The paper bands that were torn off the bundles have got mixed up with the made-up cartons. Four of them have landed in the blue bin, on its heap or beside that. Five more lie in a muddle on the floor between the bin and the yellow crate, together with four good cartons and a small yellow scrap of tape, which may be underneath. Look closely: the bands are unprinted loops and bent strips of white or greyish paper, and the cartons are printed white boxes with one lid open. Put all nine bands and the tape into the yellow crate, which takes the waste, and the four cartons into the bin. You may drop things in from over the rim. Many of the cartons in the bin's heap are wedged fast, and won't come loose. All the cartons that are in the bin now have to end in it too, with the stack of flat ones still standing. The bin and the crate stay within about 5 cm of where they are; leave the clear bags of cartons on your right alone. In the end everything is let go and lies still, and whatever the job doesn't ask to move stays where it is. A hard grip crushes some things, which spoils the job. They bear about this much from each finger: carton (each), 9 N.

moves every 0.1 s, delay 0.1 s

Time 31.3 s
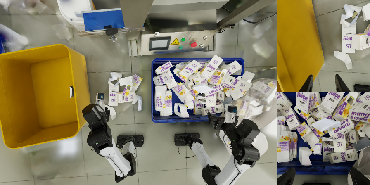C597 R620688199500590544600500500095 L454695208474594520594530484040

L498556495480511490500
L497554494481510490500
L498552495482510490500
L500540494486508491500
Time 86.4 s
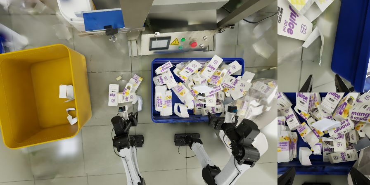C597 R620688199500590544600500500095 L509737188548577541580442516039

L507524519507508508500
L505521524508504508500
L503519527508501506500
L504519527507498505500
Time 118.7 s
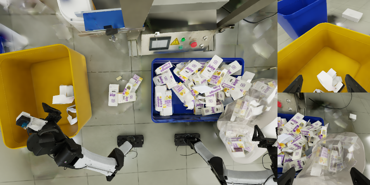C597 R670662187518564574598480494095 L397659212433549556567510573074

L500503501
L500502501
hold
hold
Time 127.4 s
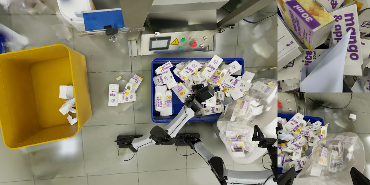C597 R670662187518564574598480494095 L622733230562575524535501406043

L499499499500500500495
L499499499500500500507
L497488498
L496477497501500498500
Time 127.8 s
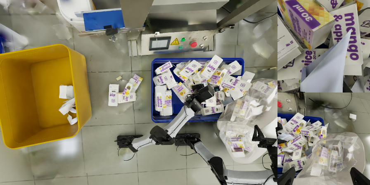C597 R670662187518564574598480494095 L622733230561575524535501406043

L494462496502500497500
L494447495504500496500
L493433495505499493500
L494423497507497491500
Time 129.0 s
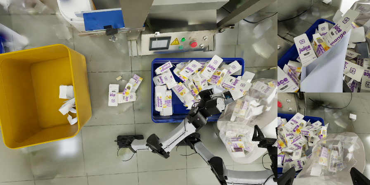C597 R670662187518564574598480494095 L620696229567559546555503416043

L498464502506496492500
L499465500506498493500
L499465499506499493500
L499466499506499494500
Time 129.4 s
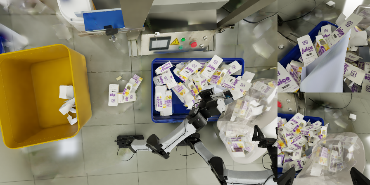C597 R670662187518564574598480494095 L620695230566558548557502418043

L499469499506500494500
L500476499504500496500
L501489499502500498500
L502501500
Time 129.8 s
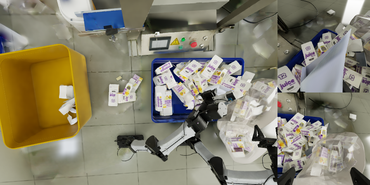C597 R670662187518564574598480494095 L619684230570550552558503419043

L501510500
L501512501
L500511501
L500511501
L500511501
L500511501
L500511501
L500510501
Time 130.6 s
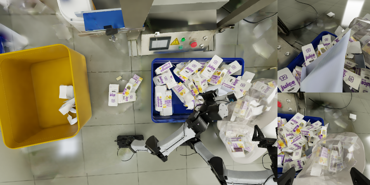C597 R670662187518564574598480494095 L620684230570550551558503418043

L500509501
L501509501
L501508502
L501508502
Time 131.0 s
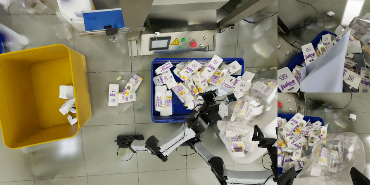C597 R670662187518564574598480494095 L620685229569551551558503418043

L501506501
L500503500
hold
hold
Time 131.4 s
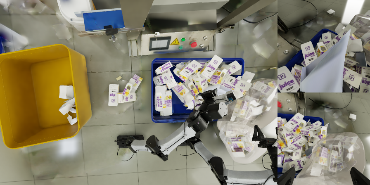C597 R670662187518564574598480494095 L620688230569553550558503418043

L500496500
L500496500
L500496500
L500496500
L500496500
L500496500
L500496500
L497496503
L487495512501497500500
L473493524502494500500
L453491540503490501500
L431488554504486502500
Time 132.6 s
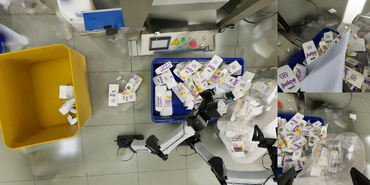C597 R670662187518564574598480494095 L615688235566553554561503421043

L412485560504483504500
L396480560505481505500
L381475555505479506500
L367468548506478507500
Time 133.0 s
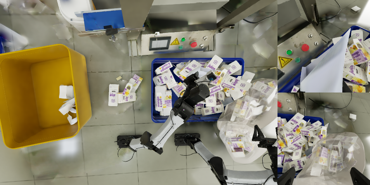C597 R670662187518564574598480494095 L584689259550555567577507437043

L406468526506485505500
L399466519506485506500
L386466513506483507500
L356465509505478508500
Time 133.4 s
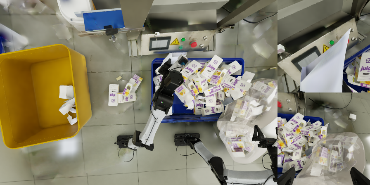C597 R670662187518564574598480494095 L549686273530556577589514456043

L385468502505482506500
L381468491504481507500
L382470479503482508500
L361473466500478510500
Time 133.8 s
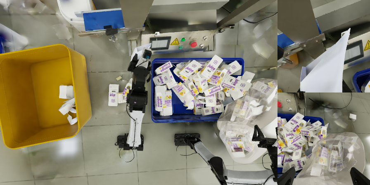C597 R670662187518564574598480494095 L506679277506554584596520480043

L392478469500483508500
L393478458499482508500
L400475447499482508500
L386473431498479509500
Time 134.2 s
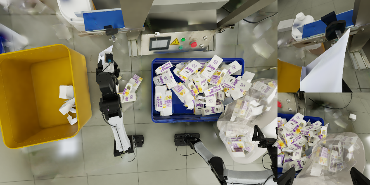C597 R670662187518564574598480494095 L464677269481556581596527504043

L413474442500483507500
L421475436499484507500
L433477434498485507500
L427480421496483507500
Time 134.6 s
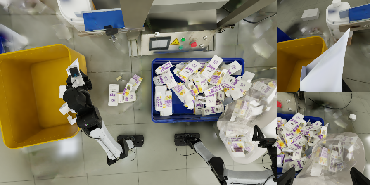C597 R670662187518564574598480494095 L431672251459555573591533526043

L423480411496480506500
L437482414495482505500
L457484427495486504500
L471485440496490504500
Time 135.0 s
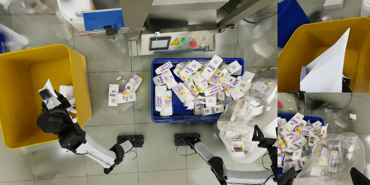C597 R670662187518564574598480494095 L402670224440556558580537546043

L483483453497493504500
L494481467499497505500
L502482480499499504500
L507485490500501503500
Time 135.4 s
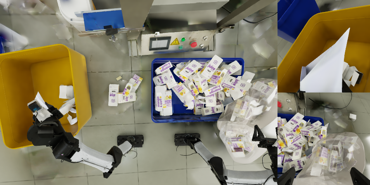C597 R670662187518564574598480494095 L396668213436556552576540551043

L507488494
L507488494
L507488494
L507488494
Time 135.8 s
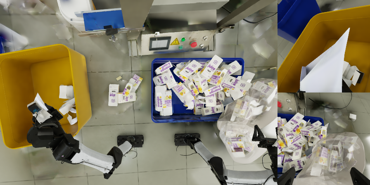C597 R670662187518564574598480494095 L396668213436556552576541550043

L506488495
L505489496
L502493498
L500497500
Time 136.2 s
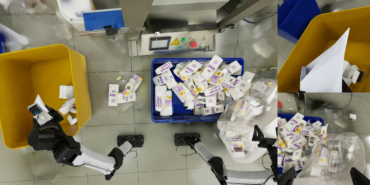C597 R670662187518564574598480494095 L398665211435555553576542550043

hold
L499501501
L499503502
L498504501
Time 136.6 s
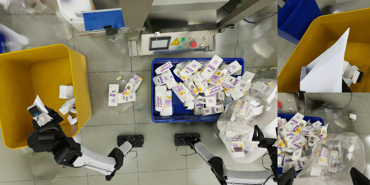C597 R670662187518564574598480494095 L398664211435554553576542550043

L498504501
L498503501
L499504501
L499503501
L499503501
L499503501499500500525
L499503501500500500525
L499503501500500500514
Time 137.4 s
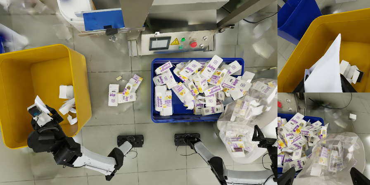C597 R670662187518564574598480494095 L398664211435554553576542550067

L499503501
hold
L499498501
L499498501
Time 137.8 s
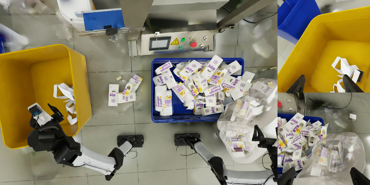C597 R670662187518564574598480494095 L397665212435555553576542550067

hold
hold
hold
hold
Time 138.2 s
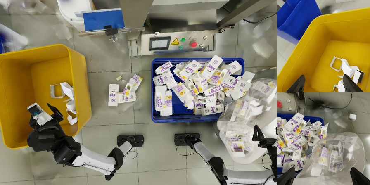C597 R670662187518564574598480494095 L397665212435554553576542550067

hold
L503500503499501499500
L511503514499504499500
L523507530499509498500
L538513549498516496500
L554520567497522494500
L570527577496527493500
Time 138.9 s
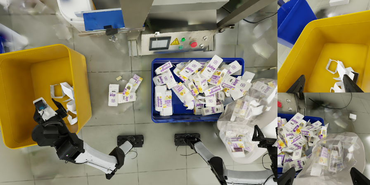C597 R670662187518564574598480494095 L407665223443554561582541540067

L585534583495531491500
L603537584493535490500
L621541581492538490500
L586533552493527492500
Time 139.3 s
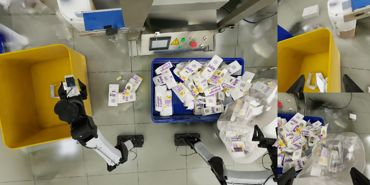C597 R670662187518564574598480494095 L440673250472560575593536506067

L597531545493528493500
L614532539492531492500
L647541538489539492500
L619538527490532493500
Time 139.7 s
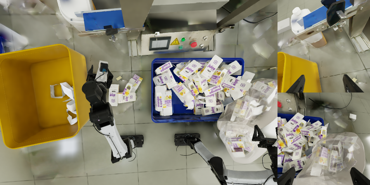C597 R670662187518564574598480494095 L477680264501564577591531474067

L623536513490532493500
L626532499490532494500
L653538487488539494500
L622536486488531495500
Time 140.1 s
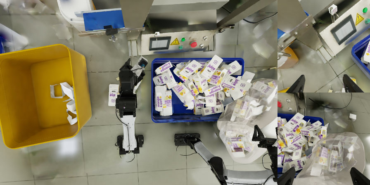C597 R670662187518564574598480494095 L520687266531568567577524440067

L619535472488531495500
L611530461488530496500
L626530445488534497500
L598528454489528498500
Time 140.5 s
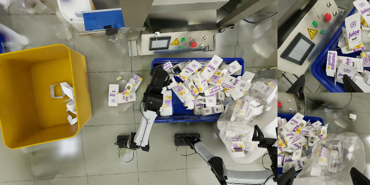C597 R670662187518564574598480494095 L560695254553571546553515416067

L592528445489527498500
L578524443489525499500
L581524435489526499500
L582528427488527500500
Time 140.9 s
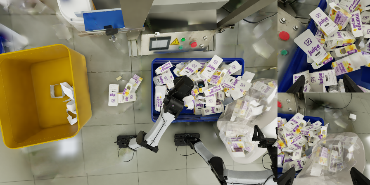C597 R670662187518564574598480494095 L589701236564573524527508404067

L568526432489524500500
L545520448491518501500
L524517468492511501500
L509518484493505503500
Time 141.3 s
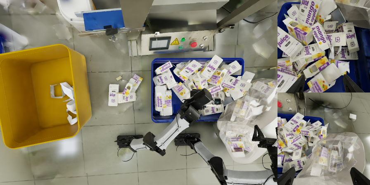C597 R670662187518564574598480494095 L608704217569573506505503400067

L503516491494503503500
L501514492494502503500
L501513493495502503500
L501513493495502503500
L501513493495502502500
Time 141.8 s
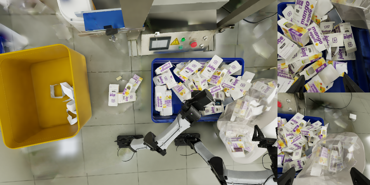C597 R670662187518564574598480494095 L608705217568573504504502400067

L500511495495502502500
L501507496497502501500
L500503497
L500498499
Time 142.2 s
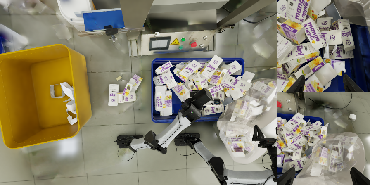C597 R670662187518564574598480494095 L608709215566575500503497400067

L501495499
L501495500
L501495500
L501495500
L500496500
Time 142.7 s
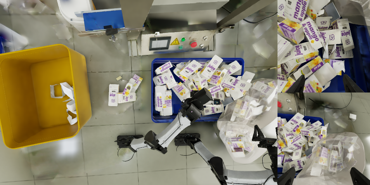C597 R670662187518564574598480494095 L608709215566575500503497400067

L500497500
L500497500
L500497500
L500497500
L504511499499500502495
L508524499497500504495
L511538498495499506494
L513552500493499508494
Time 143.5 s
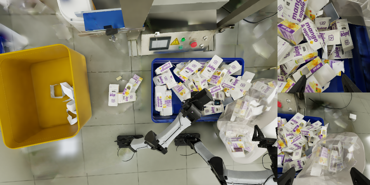C597 R670662187518564574598480494095 L610710214566575498501497400061

L510556502493498509494
L510560503493497510494
L510559503493496510494
L513554503495496508494
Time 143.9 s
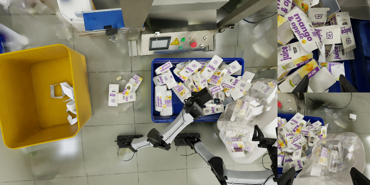C597 R670662187518564574598480494095 L614723213561579493500491400052

L514550503496497507494
L515544504498497505494
L516540505499496504494
L513532506500496503494
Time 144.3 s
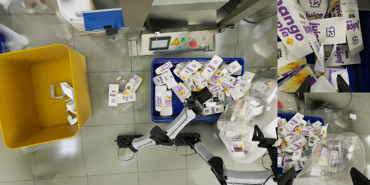C597 R670662187518564574598480494095 L619735211558581490500488401043

L510526506500496502494
L506520507500496502500
L503518507500496503500
L501519506499497504494
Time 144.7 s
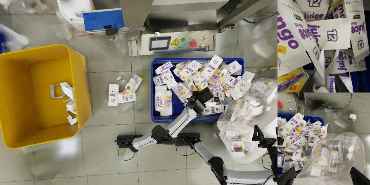C597 R670662187518564574598480494095 L622737211559580491501489401037

L500518505499497504495
L498517504498497504494
L497516503498497504494
L497516502498497504494
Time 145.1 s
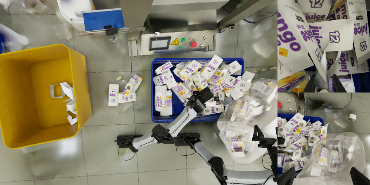C597 R670662187518564574598480494095 L623738212559580492501489401028

L497515502498497504494
L497511501499498503494
L498506501499499501494
L499503500500500501494
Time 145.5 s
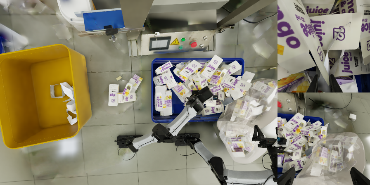C597 R670662187518564574598480494095 L622741212557582492503488401021

L499502500500500501494
L499502500500500501494
L499502500500500501494
L499502500500500500495
